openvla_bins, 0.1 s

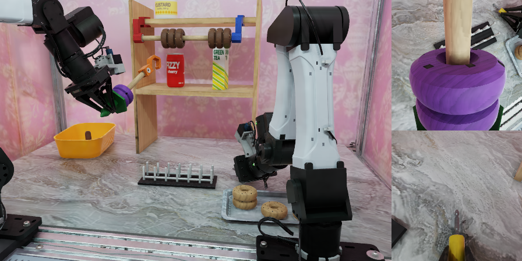R 125 114 902, -29 30 91, 93 -12 34, 14. L -206 -52 781, 47 77 44, 78 -14 -61, 20. Camera 358, 0 -97 -25

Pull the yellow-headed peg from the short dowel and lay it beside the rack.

128 129 128 128 128 128 0 128 128 128 128 128 128 21
